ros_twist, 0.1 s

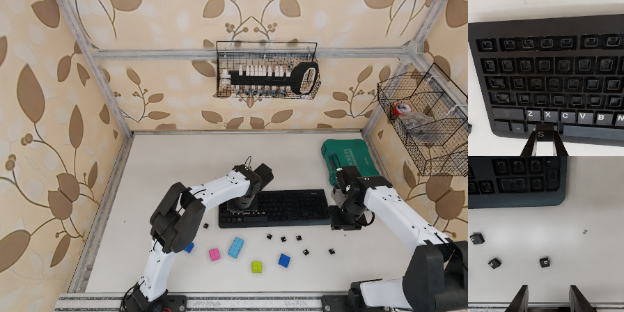R 220 -284 103, -1 1 -100, -1 -100 -1, 36. L 311 43 57, 15 12 -98, 1 -99 -12, 14. Camera -123 52 905, 63 1 -78, 0 -100 -1

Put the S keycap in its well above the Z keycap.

right_twist: {linear: {x: 0.000, y: 0.000, z: 0.000}, angular: {x: 0.00, y: 0.00, z: 0.00}}
right_gripper: {position: 0.036}
left_twist: {linear: {x: 0.017, y: 0.007, z: -0.024}, angular: {x: 0.03, y: -0.07, z: 0.03}}
left_gripper: {position: 0.000}
